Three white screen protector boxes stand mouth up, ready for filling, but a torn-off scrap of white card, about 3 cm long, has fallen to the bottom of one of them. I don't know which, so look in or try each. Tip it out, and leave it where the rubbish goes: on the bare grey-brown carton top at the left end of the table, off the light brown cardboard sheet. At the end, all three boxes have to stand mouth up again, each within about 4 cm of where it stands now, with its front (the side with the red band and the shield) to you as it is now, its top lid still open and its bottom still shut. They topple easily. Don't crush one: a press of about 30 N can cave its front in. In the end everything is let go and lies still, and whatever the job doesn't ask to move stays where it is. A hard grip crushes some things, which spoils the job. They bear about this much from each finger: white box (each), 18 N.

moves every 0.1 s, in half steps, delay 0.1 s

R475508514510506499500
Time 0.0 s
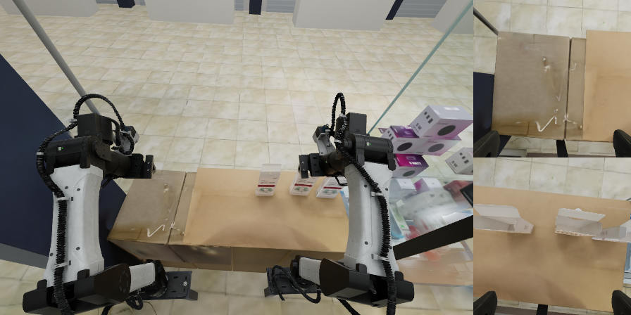C551 R564626339498590544600500504094 L425625339502588547600498499094

R450516527520514498500
R439518534526518497500
R440506544536528497500
R451496553542534496500
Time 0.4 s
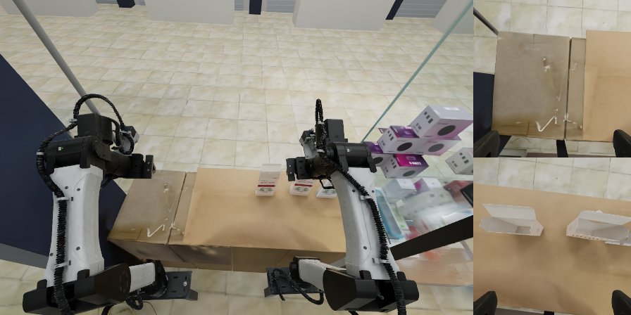C551 R553632342498588547600500504094 L425625339502588547600498499094

R457496552540536498500
R478488544534532499500
R488482539532530501500
R489482535532526501500
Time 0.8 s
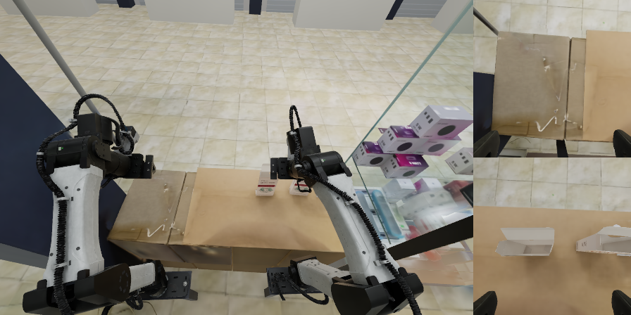C551 R546634347505582557600498494094 L425625339502588547600498499094

R483486530528522499500
R484486526526520499500
R490482523524518500500
R494486521522518500500
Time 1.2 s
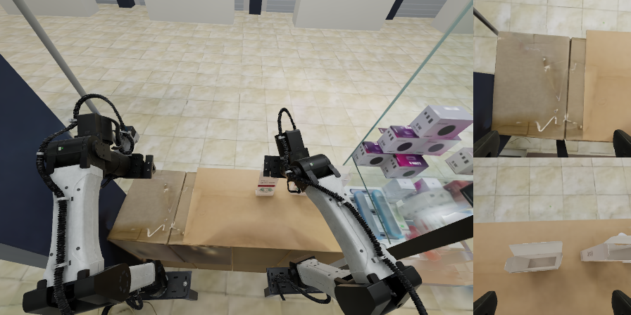C551 R542635350508578562599498490094 L425625339502588547600498499094

R494488519518516500500
R494490517518514500500
R492490517516514500500
R495494515514512499500
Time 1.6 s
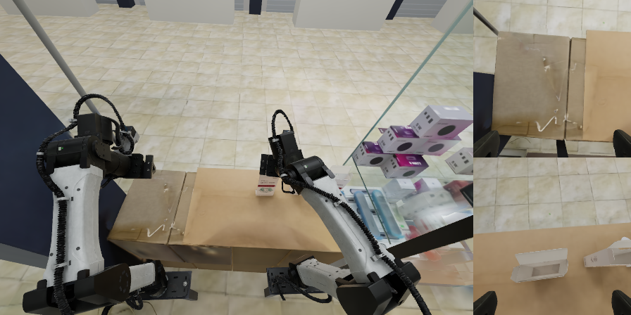C551 R540635351511574566599499485094 L425625339502588547600498499094

R499492514512510499500
R503496512510510499500
R505496510508508499500
R503496508506506499500
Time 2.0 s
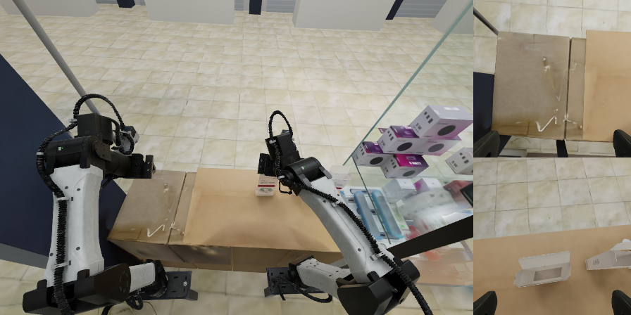C551 R539635352512573568599500483094 L425625339502588547600498499094

R503496508506506499500
R501496506506504499500
R500498504
hold
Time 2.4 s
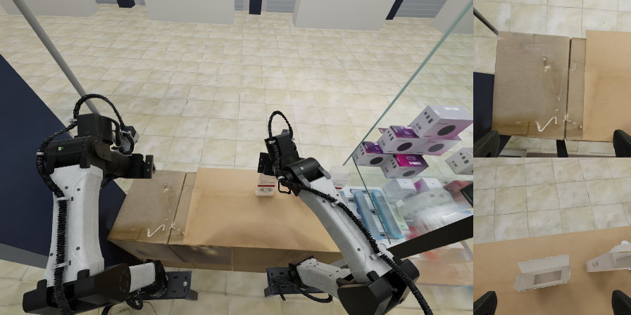C551 R539634353513571569598500481094 L425625340502588547600498499094

hold
hold
hold
hold
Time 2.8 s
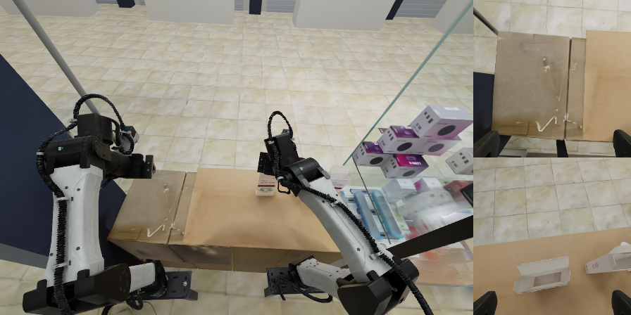C551 R539634353514571569598500481094 L425625340502588547600498499094

R530500497
R560500496500496500500
R578496494500494500500
R582486492502488502500
R570482493502480502500
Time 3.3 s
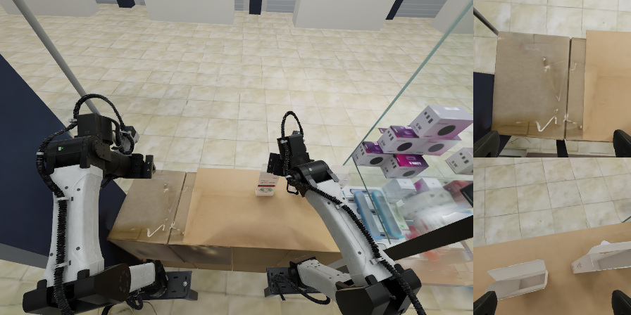C551 R552635353518571568597498475094 L425625340502588547600498499094

R562488494502478502500
R560492496502474502500
R560492496502474504500
R558488498504474504500
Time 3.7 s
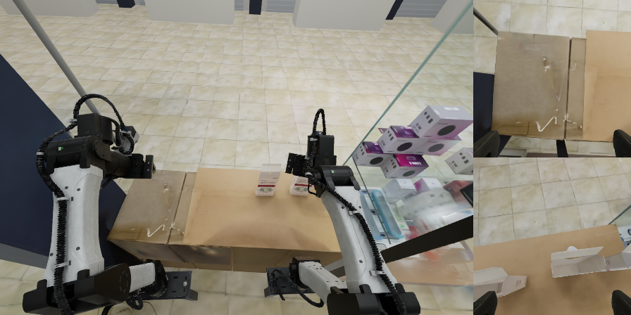C551 R566635352518572567597498476094 L425625340502588547600498499094

R554484499506472503500
R552484501506470503500
R553482505506470501500
R557480511506470501500
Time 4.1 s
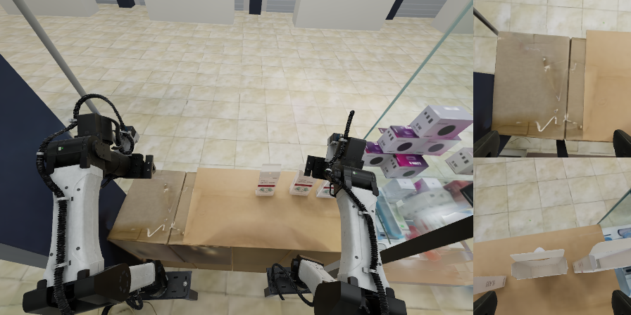C551 R580636349516573566597498478094 L425625340502588547600498499094

R555474513508470501500
R553468511510472501500
R527470509510474501500
R517474508508476503500
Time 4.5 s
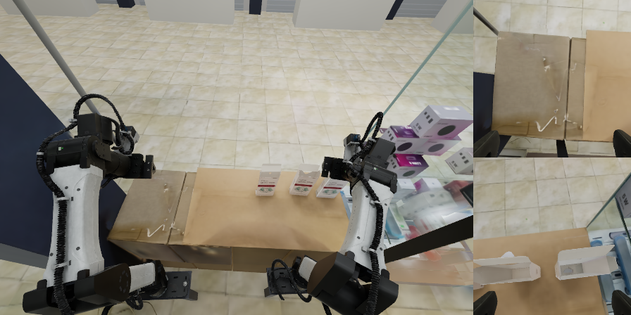C551 R593636350514573567598498482094 L425625340502588547600498499094

R513476505508478503500
R520476502506482503500
R516480500507482505500
R508480501505482506500
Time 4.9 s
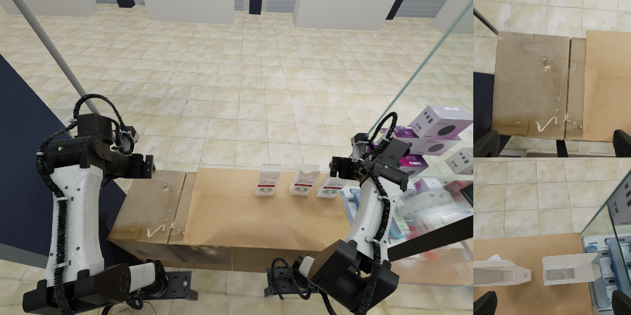C551 R599635350512572568599497485094 L425625340502588547600498499094

R502484500505484506500
R498484498503484506500
R498484498503486508500
R502484498503486508500
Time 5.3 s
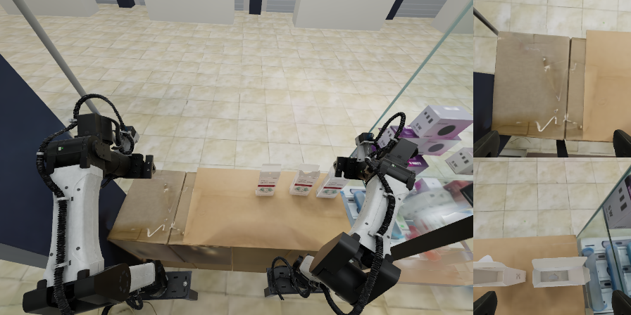C551 R602635351511572569599497488094 L425625340502588547600498499094

R500486498505488508500
R492486497503488508500
R486486497505488508500
R484484500505488508500
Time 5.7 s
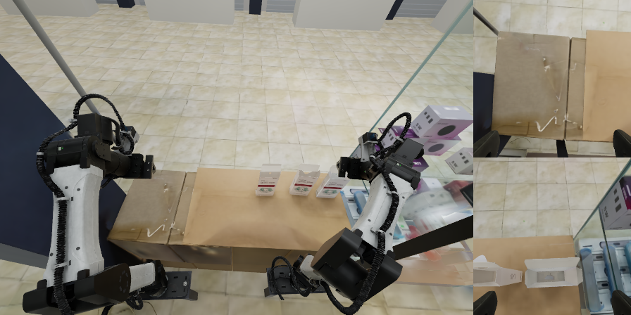C551 R604635350510572569599496489094 L425625340502588547600498499094

R486486499503490508500
R486486497503490508500
R488488499503492508500
R488494499503494506500
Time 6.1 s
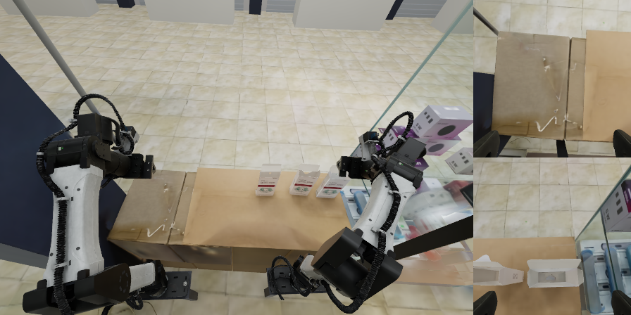C551 R604633350508571570600498491094 L425625340502588547600498499094

R490500499501496506500
R494500501
hold
hold
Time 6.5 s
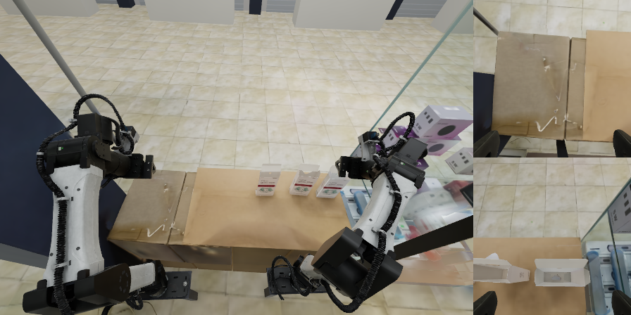C551 R602633350504571570600501494094 L425625340502588547600498499094

hold
hold
R505516489516502494500
R508532481531502491500
R507550469545502488500
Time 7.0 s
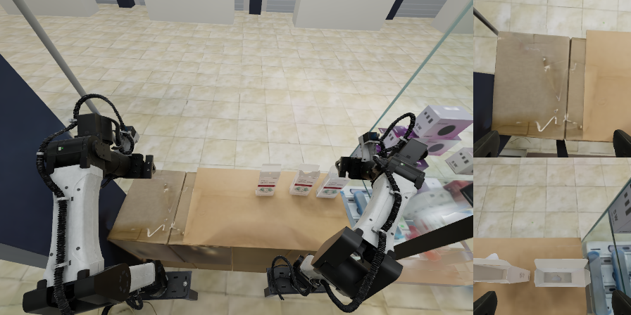C551 R602636349504570571600502493094 L425625340502588547600498499094

R507536473556502480500
R511526487558500476500
R512526495554500477500
R510516503546500479500
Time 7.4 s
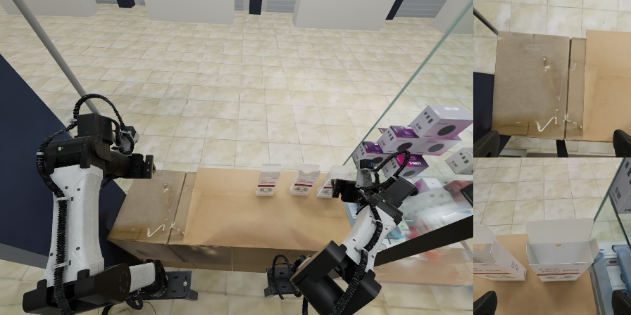C551 R602650341507557582599503489094 L425625340502588547600498499094

R511522505542500482500
R513526507542500482500
R515532509540502482500
R517534512539502484500
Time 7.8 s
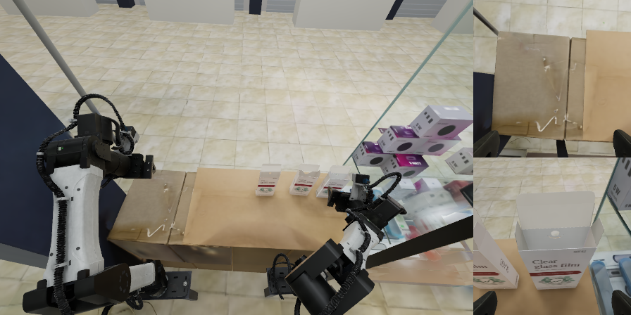C551 R603660339510544589599502488094 L425625340502588547600498499094

R518526516537502484500
R518518516535504485500
R516506519534504483500
R514500521534504483500
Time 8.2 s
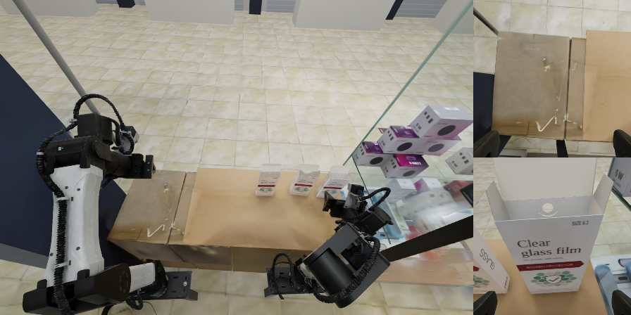C551 R605672341511534594599504487094 L425625340502588547600498499094

R510498523534504483500
R506494524534504483500
R502478518528504481500
R495472515523502484500
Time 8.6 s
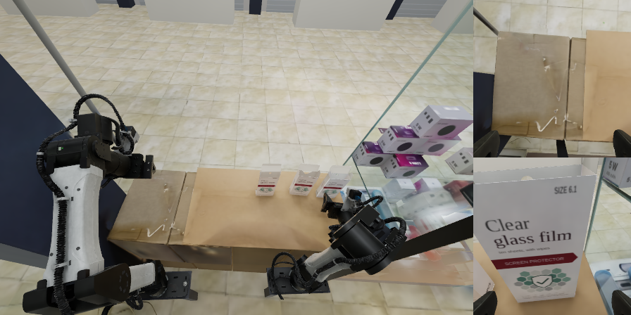C551 R608680344513525596599505485094 L425625340502588547600498499094

R493472509517502486500
R490494505512502495500
R486506503506502499500
R484508502
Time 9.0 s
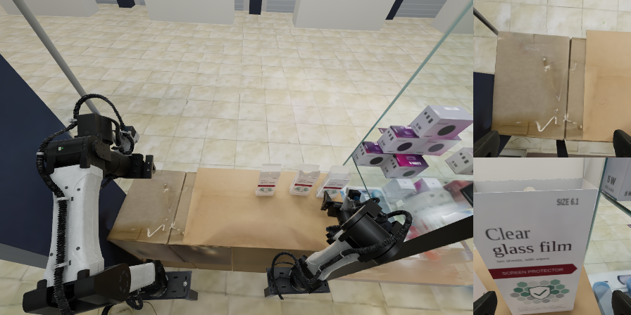C551 R608679345514520597599502486094 L425625340502588547600498499094

R484504502506502499500
R486508501504504502500
R486506499
R488500499
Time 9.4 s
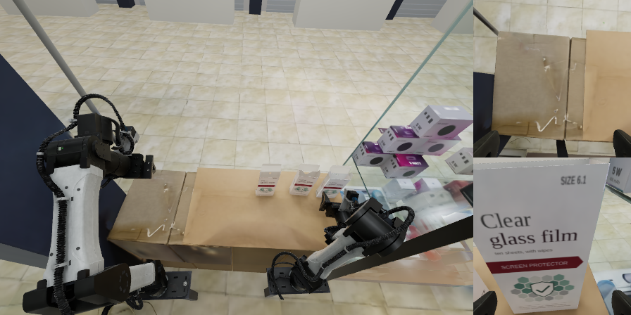C551 R607681346512520597599503487094 L425625340502588547600498499094

R492496497504504500500
R492494497504506500500
R492496497
R491496495
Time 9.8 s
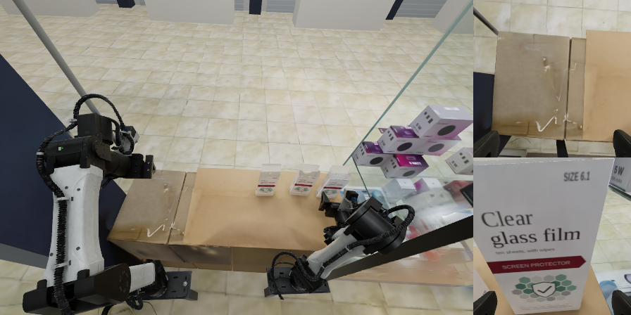C551 R607681346512519597599503487094 L425625340502588547600498499094

R489498495
R494496497
R500494498
R504496500
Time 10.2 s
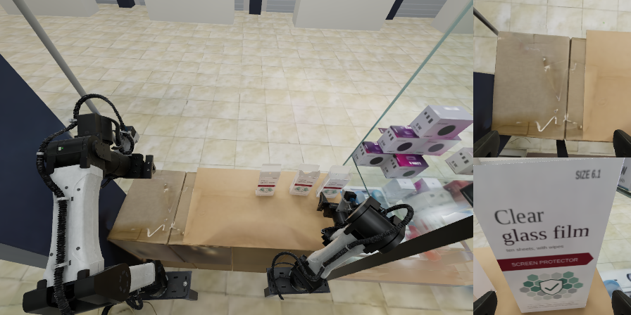C551 R605681346513518597599504486094 L425625340502588547600498499094

hold
hold
hold
hold
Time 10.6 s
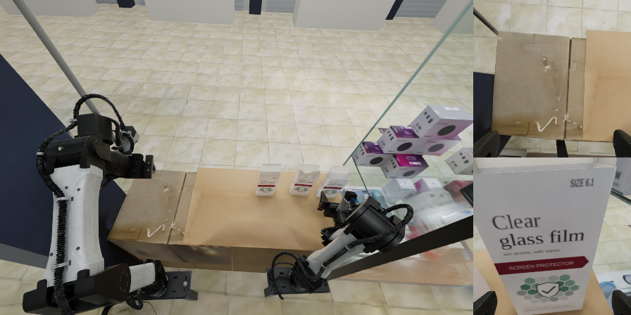C551 R606680346515517597599503485094 L425625340502588547600498499094

R497502506498496500500
R495502515498494498500
R496502522500492498500
R501502530500492498500
R507502533502492496500
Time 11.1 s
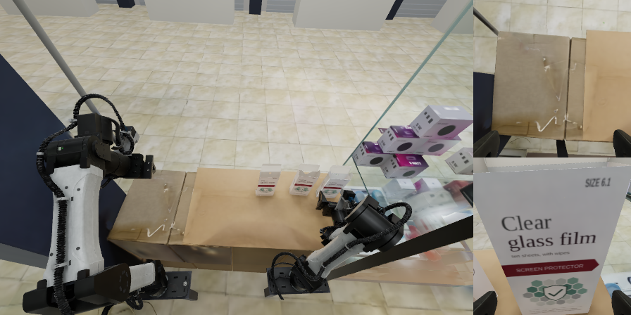C551 R604681348512517598599503488094 L425625340502588547600498499094

R509498533502492496500
R509498529502494496500
R508496525502494496500
R506498525502494496500
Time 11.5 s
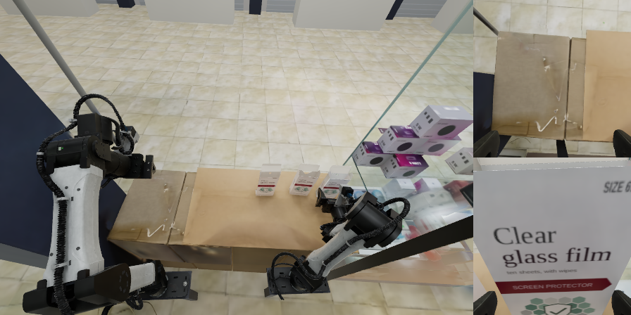C551 R604681352508516598600502491094 L425625340502588547600498499094

R508498525502494496500
R506498525502494496500
R508496519
R507498513
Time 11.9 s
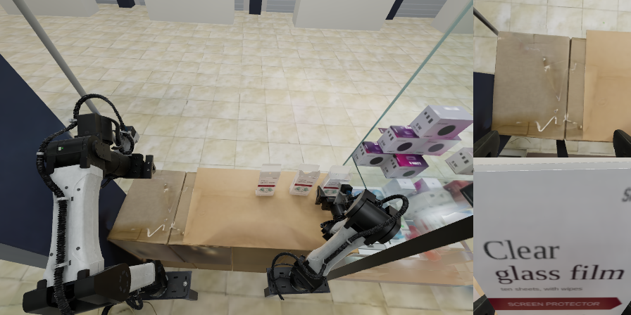C551 R604681354507516599600501493094 L425625340502588547600498499094

R507498509
R507498507
R507496507
R507496507
R505498508
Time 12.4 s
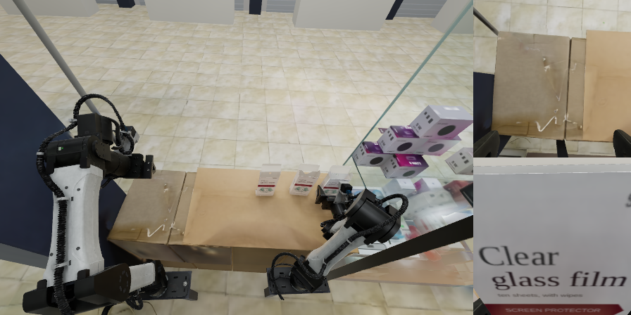C551 R605680355506515599600501493094 L425625340502588547600498499094

R502502504
R500506500
R498508500
R498506500
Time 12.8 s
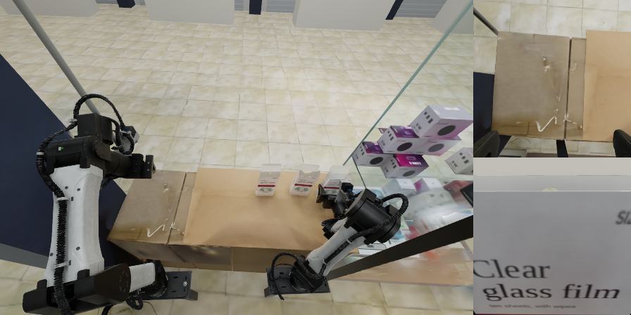C551 R606680356506515599600500494094 L425625340502588547600498499094

R498504500
hold
hold
hold
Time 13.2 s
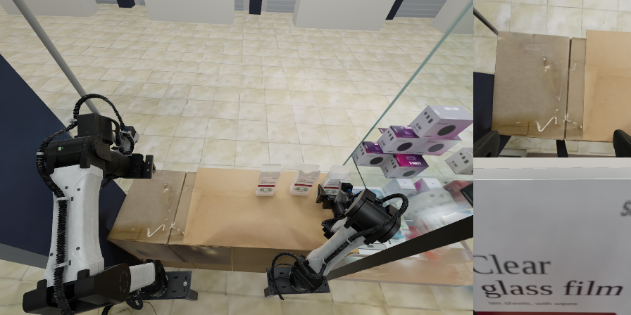C551 R605680356506515599600500494094 L425625340502588547600498499094

hold
R500500500500500500495
R500500500500500500495
R502500500500500500495
R500500500500500500495
R500500500500500500495
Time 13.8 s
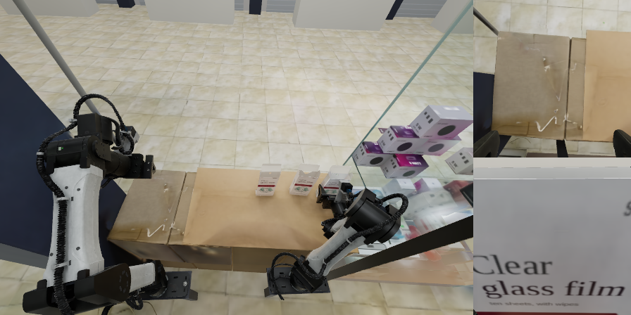C551 R605681356506515599600500494087 L425625340502588547600498499094

R500500500500500500495
R500500500500500500495
R500500500500500500495
R500500500500500500495
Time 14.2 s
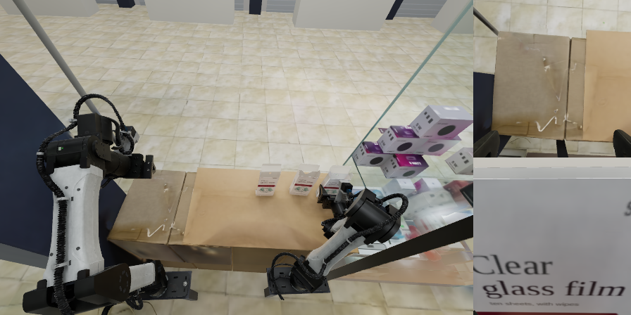C551 R605681356506515599600500494081 L425625340502588547600498499094

R500500500500500500495
R500500500500500500495
R500500500500500500509
hold
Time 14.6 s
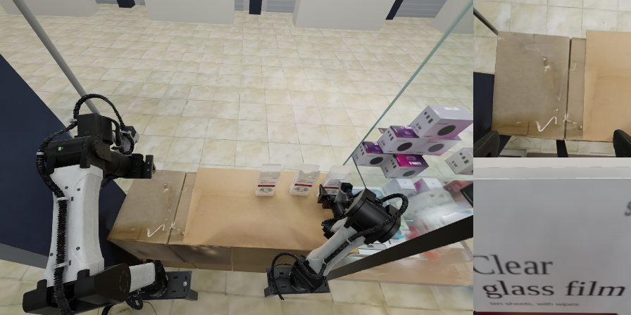C551 R605681356506515599600500494081 L425625340502588547600498499094

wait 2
R500490500502500498500
R500482500504500496500
R502462500507500491500
R500442500511500487500
R498434484509498485500
R497434466506494483500
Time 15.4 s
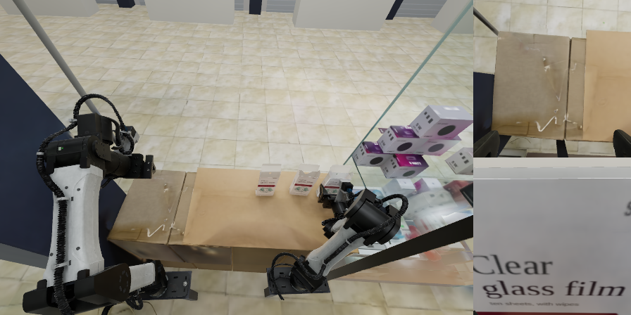C551 R606676356506513599600497494081 L425625340502588547600498499094

R488446439498500484500
R480462418491506487500
R472470414487510489500
R450476437487508485500
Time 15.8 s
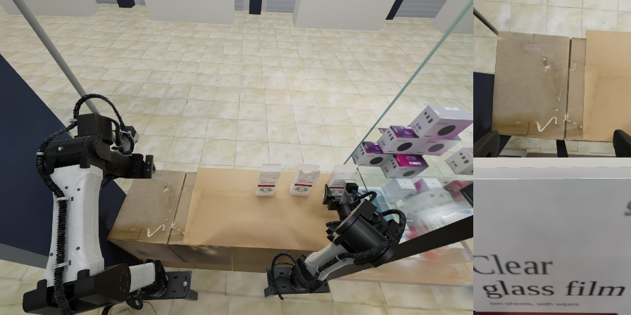C551 R605666346511512599599487490081 L425625340502588547600498499094

R427490455485506485500
R424504467483508490500
R422512479481508488500
R426518487481510486500
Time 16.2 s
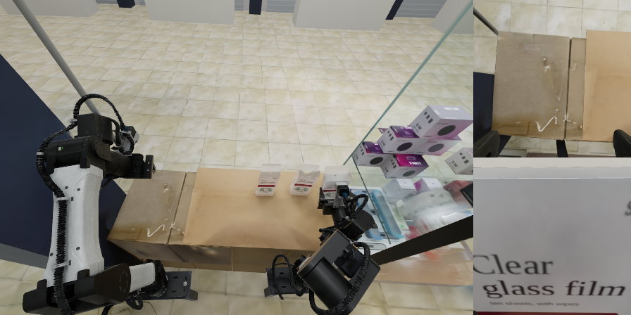C551 R592660342512514598597475492081 L425625340502588547600498499094

R429526491481512486500
R433528490481512486500
R439526488482514484500
R443520487484514481500
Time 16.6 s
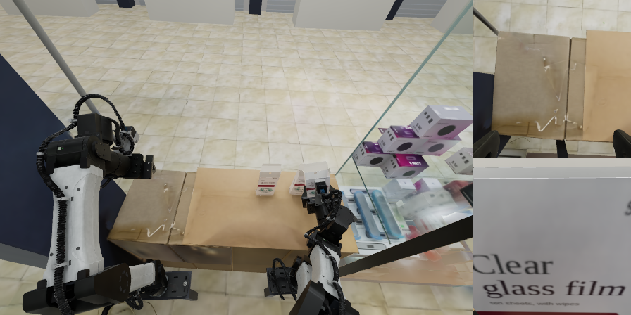C551 R577658343509516598594466496081 L425625340502588547600498499094

R447516487488516481500
R450514487488516481500
R464508485490518483500
R467496487494520482500
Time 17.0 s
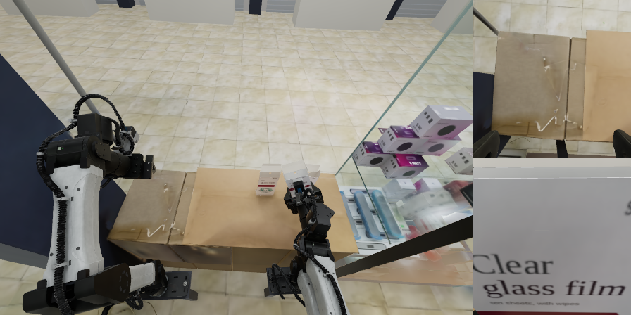C551 R559659343506521598590457504081 L425625340502588547600498499094

R465482491496520482500
R467468495502518484500
R468454499506518483500
R466460499504518483500
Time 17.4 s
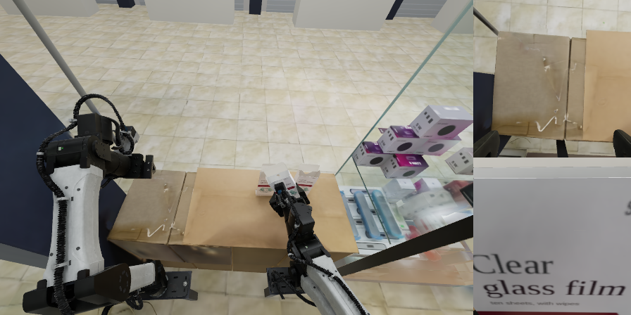C551 R548659342506524597585448508081 L425625340502588547600498499094

R452462501502516484500
R476464502505518489500
R478464502507518491500
R468466503505516493500
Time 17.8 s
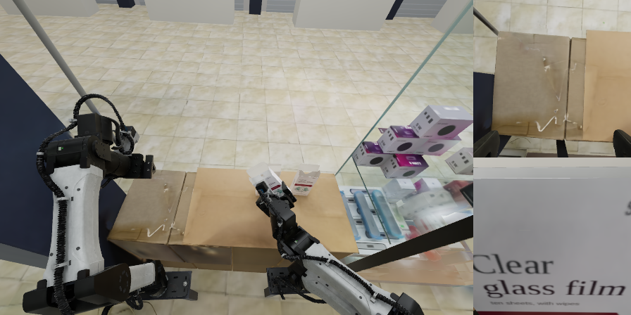C551 R537659342508529595578438512081 L425625340502588547600498499094

R442462502505510493500
R456462504508512497500
R462472504506514495500
R458472502506514495500
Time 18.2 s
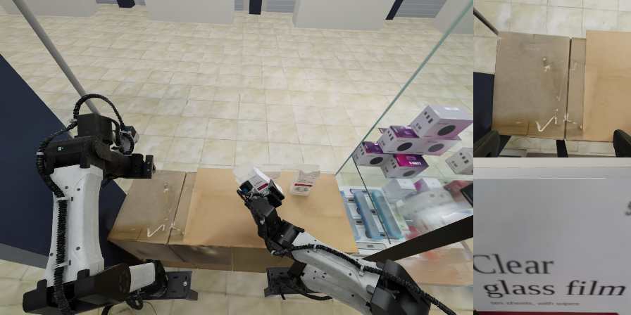C551 R526658342507530595572433516081 L425625340502588547600498499094

R438470504505512493500
R456472502506512497500
R460478504506514495500
R456480504507514493500
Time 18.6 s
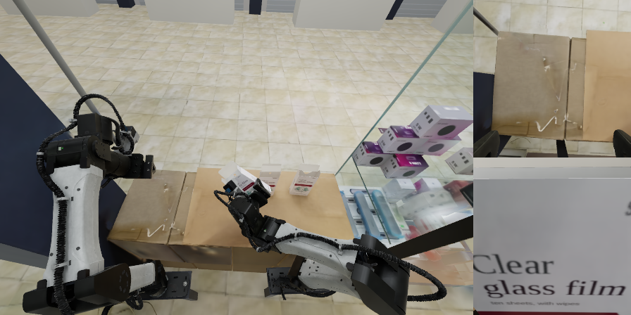C551 R514656343508531595567428518081 L425625340502588547600498499094

R436482506505510489500
R454484504505510493500
R456482506507512493500
R452484507509512491500
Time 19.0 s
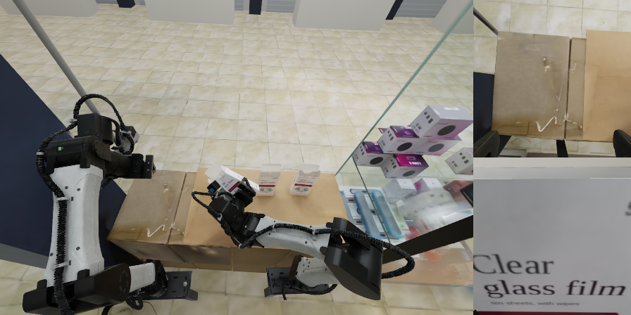C551 R502656344510531595561423519081 L425625340502588547600498499094

R434488508507510487500
R456488506507510491500
R458488506509512491500
R454488506509512487500
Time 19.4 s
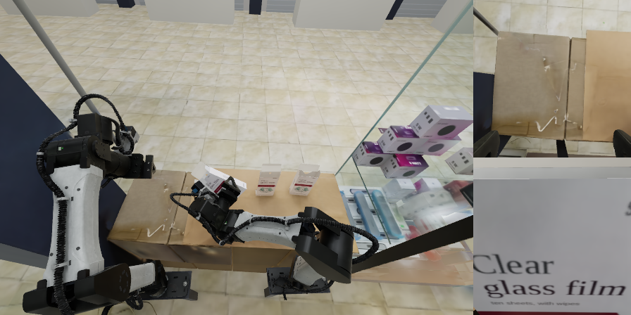C551 R490657345511530595555419519081 L425625340502588547600498499094

R434492508509510485500
R456492504509508487500
R460492504509510487500
R456492504510510483500
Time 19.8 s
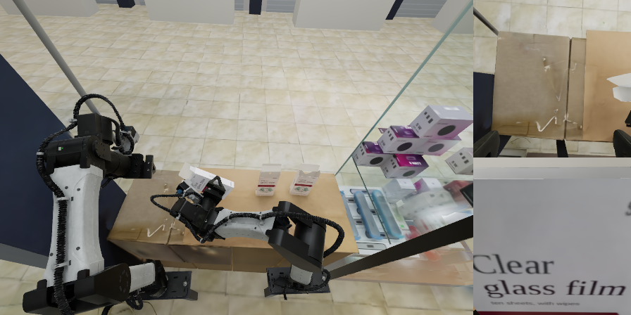C551 R478659346513528595549415519081 L425625340502588547600498499094

R434492508510508483500
R456494502509508485500
R460494504508508481500
R454492504510508479500
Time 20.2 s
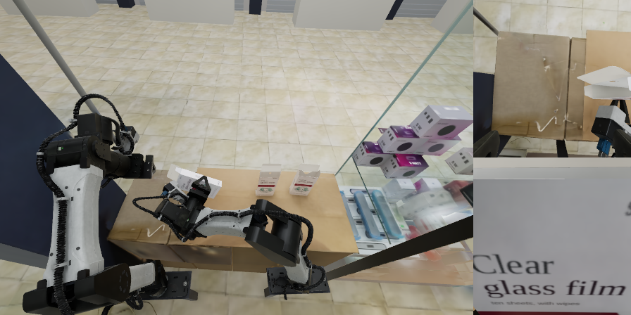C551 R466660347514526595542411518081 L425625340502588547600498499094

R438492506512508479500
R458496502510506479500
R460496500510506477500
R456490502509506473500
